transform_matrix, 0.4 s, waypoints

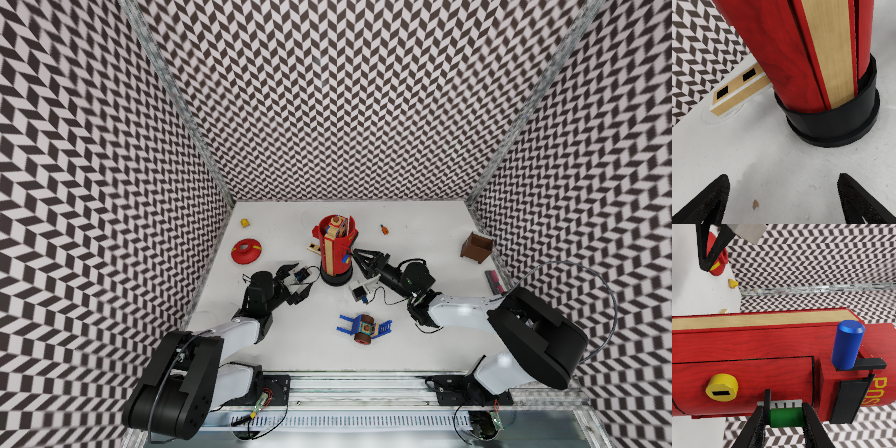R 322 8 198, 62 79 3, -2 -2 100, 27. L 312 185 81, 74 -54 -40, -67 -62 -41, 77. Camera -44 66 797, 63 1 -78, 0 -100 -1
right matrix: -0.788 -0.023 0.615 0.322 0.615 -0.016 0.788 0.008 -0.008 1.000 0.027 0.198; gripper: 0.027
left matrix: 0.027 -0.669 0.743 0.312 -0.569 -0.621 -0.538 0.185 0.822 -0.408 -0.397 0.081; gripper: 0.077

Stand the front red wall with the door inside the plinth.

right matrix: -0.787 -0.012 0.616 0.322 0.616 -0.008 0.787 0.010 -0.004 1.000 0.014 0.194; gripper: 0.000
left matrix: 0.028 -0.668 0.744 0.312 -0.569 -0.622 -0.537 0.185 0.822 -0.409 -0.397 0.081; gripper: 0.078
